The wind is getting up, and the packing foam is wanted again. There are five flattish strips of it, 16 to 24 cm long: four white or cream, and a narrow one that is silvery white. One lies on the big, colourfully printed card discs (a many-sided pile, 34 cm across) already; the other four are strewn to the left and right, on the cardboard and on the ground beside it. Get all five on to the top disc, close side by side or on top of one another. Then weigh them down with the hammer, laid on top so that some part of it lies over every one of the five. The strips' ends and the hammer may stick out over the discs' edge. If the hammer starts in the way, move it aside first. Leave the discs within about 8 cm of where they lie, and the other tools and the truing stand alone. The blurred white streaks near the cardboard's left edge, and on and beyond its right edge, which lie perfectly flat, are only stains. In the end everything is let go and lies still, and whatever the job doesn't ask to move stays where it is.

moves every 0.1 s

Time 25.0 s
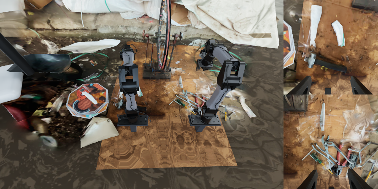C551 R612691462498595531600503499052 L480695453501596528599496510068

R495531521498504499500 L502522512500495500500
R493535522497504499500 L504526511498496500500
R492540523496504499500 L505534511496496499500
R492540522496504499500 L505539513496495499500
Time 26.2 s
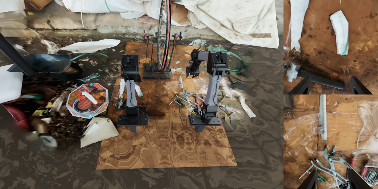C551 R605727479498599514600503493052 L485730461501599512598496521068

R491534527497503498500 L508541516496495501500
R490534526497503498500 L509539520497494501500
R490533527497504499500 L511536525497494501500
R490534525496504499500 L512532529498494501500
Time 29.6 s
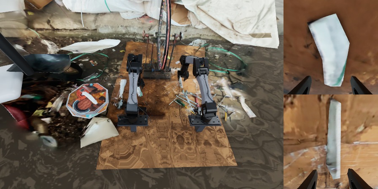C551 R597758498500600498599500487052 L493759471500600496595501531068

R502521506 L502514508504500500500
R502517509503500500500 L502512509505500500500
R502511510504500500500 L501508509505500500500
R502510510504500500500 L500507508504500500500
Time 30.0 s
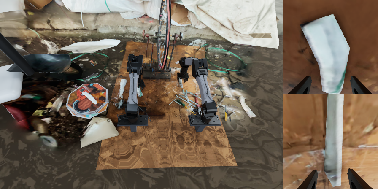C551 R597763497500600496599500487052 L493763472500600497595501531068

R502508511505500501500 L500508506503500500500
R501510511505500501500 L500510505503500500500
R501512510504500501500 L500510506503500500500
R501513508504500501500 L500508507504500499500
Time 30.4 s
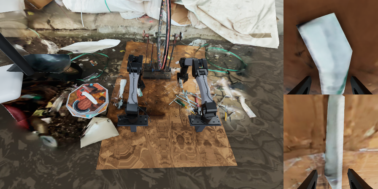C551 R597764498500600497599500487052 L493765471500600497595501531068

R501511508504500501500 L500505507504500499500
R501506509504500501500 L500504507504500499500
R501506508504500501500 L500504506503500500500
R501505508504500501500 L500504505503500500500
R501506508504500501500 L500504506503500500500
R501506508503500501500 L500504506503500499500
R501506507503500501500 L500504506503500499500
R501505508504500501500 L500504506503500499500
R500505509504500501500 L500504506504500500500
R500505507503500501500 L500504506504500500500
R499505507503500501500 L500505506503500499500
R499505507503499501500 L500504506503500500500
R499505507503499500500 L500504506504500499500
R499505507503499499500 L500504506504500498500
R499505507503499499495 L500505505504500498495
R500505507503500499495 L500504506504500498495
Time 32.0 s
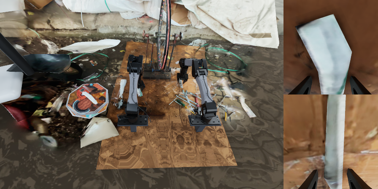C551 R597765498500600497599500487049 L493765472500600498595501531065

R501505506503500499493 L500504504503500498493
R501505505502500499493 L500504501502500498493
R501505504502500499493 L500504499501500498493
R501505503501500499493 L501504498501500499493
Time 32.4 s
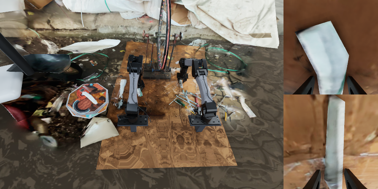C551 R597765499500600499599500487040 L493765473500600500595500531056

R501505502501500499493 L501504498500500499493
R501505500500500499493 L501504497500500499493
R501505499500500500493 L501504497499500499493
R500505498499500500493 L501504496499500499493
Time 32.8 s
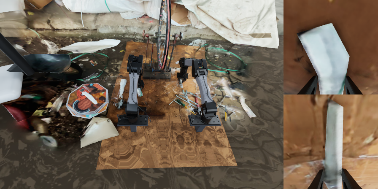C551 R597765500501600500599499487030 L493765474500600501595500531047

R500505498499500500493 L501504496499500499493
R499505497499500500493 L501504496499500499495
R500505497499500500493 L501504496499500499495
R500505497499500500495 L501504496499500499506
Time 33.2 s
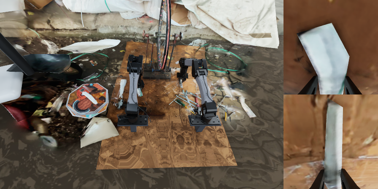C551 R597765500501600501599499487027 L493765474500600501595500531046

R500505496499500500495 L501504496
R500503496498500500506 L501501496
R500500496 L501499496
R500496496 L501495496
R499492496 L501491496
R500485496 L501484495
R500477496 L501477495
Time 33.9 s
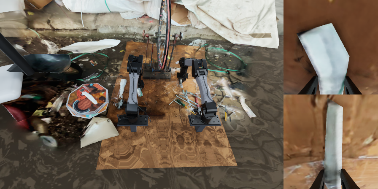C551 R597765500501600501599499487027 L493765474500600501595500531046

R500467496 L501466496
R499456497 L501455497
R500457497 L501456499
R500457498 L501462499
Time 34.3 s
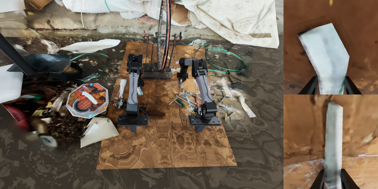C551 R597765500501600500599499487027 L493760474500600502595499531046

R500458499 L501473497
R499459500 L501478495
R499460499 L501478496
R500460500 L501478497
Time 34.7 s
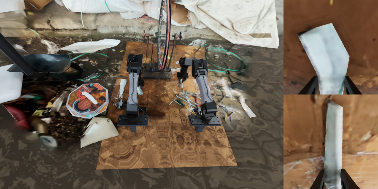C551 R597764499501600499599499487027 L493759473500600501595499531046

R500463501 L501480499
R500471500 L500484500
R499483497 L500492500
R500496494 L500497500
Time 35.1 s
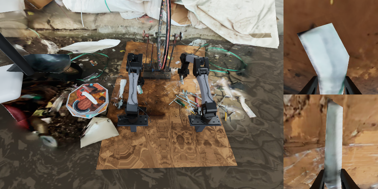C551 R597753501501600502599499487027 L494754472501600500595499531046

R500504494 L500499502
R500505496 L500499504
R500505498 L500499504
R500505499 L500500503
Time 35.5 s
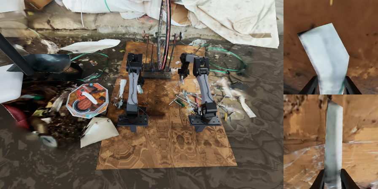C551 R597753500501600500599499487027 L494754473501600500595499531046

R500505499
R500505499
R500505499
R500505499
R500505499
R500504499
R500504499
R500504499
R500504499
R500504499
R500504499
R500499488 L487495496500498500500
R501494477 L474488492500497500500
R501486468 L462486487500495500500
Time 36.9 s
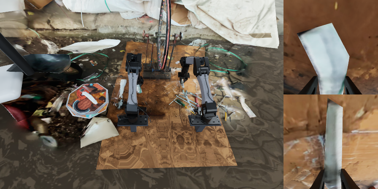C551 R598758493502600493599497487027 L492753473501600501595499532046

R499470477507501501500 L455485481499495500500
R498463489512501502500 L459489476498496500500
R497468488513501502500 L464495474496498500500
R497477482511501501500 L466499473496499500500
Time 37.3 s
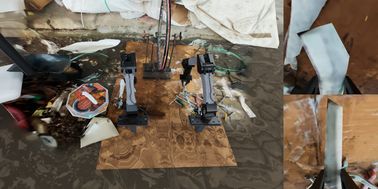C551 R599753478502600493599498486027 L475748471500600503592498539046

R497483474508501501500 L466500474496499500500
R496485486508500501500 L475500477496500500500
R495485487508500501500 L475500479497499500500
R494485485509500501500 L473500478
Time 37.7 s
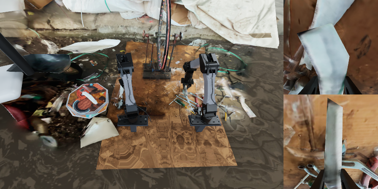C551 R599753468501600494599498485027 L467748468500600502591499540046

R495485473507500501500 L467500475497498500500
R495485483507500501500 L474500478497498500500
R495486485508500501500 L475500479497498500500
R494488483508500502500 L475500478
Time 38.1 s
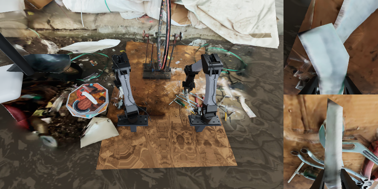C551 R599752455501600495599498484027 L455748464500600502590499544046

R494489471507500501500 L469500476497498500500
R493489482506500501500 L475500478497498500500
R488489484507501502500 L478500480497499499500
R484490483507501502500 L480500481497500499500
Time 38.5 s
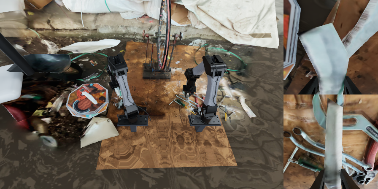C551 R598751444501600495599498483027 L446748460500600502589499546046

R481490472506501502500 L476500481497499499500
R484490481505501502500 L481500484497499500500
R479491486506502502500 L481500486498499500500
R473492487506502502500 L480501487497499500500
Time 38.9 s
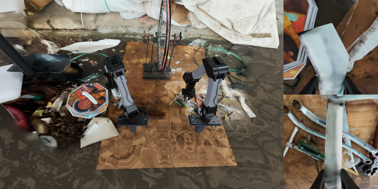C551 R593750434502600496599498483027 L439748457500600502588499548046

R472493486505502502500 L480501487497499499500
R468493487504503502500 L474502485497498499500
R465493490504504503500 L472506481496498499500
R459493492504504503500 L470509478495497498500
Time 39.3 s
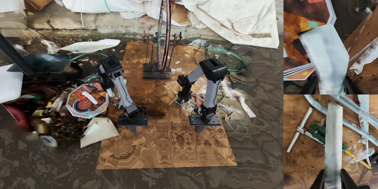C551 R584750428502600497599497484027 L428745456498600505586500551046

R456493493504504503500 L469512476494497498500
R454493497504505503500 L471514476494498497500
R451493502503505503500 L472514476494498497500
R449494506503505503500 L472514476494498497500
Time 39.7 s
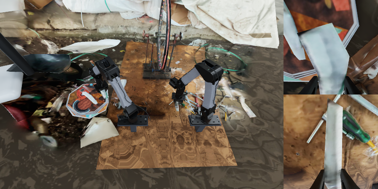C551 R570749425501600500599499483027 L416745452497600505584500555046

R451496504501505502500 L472514477494498497500
R455497499499505501500 L472514476494498496500
R456497496498505500500 L473515476494498496500
R457498495498504500500 L473516476494498496500
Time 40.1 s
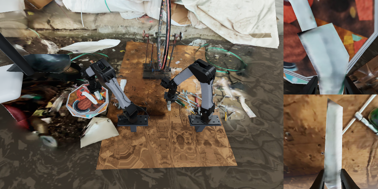C551 R557749427499600503598502481027 L405744449496600505582501558046

R457499493497504499500 L474517476493498495500
R459502493497504499500 L475519476493498495500
R460504493497503498500 L475521476494498495500
R462508492497503498500 L477525475494498495500
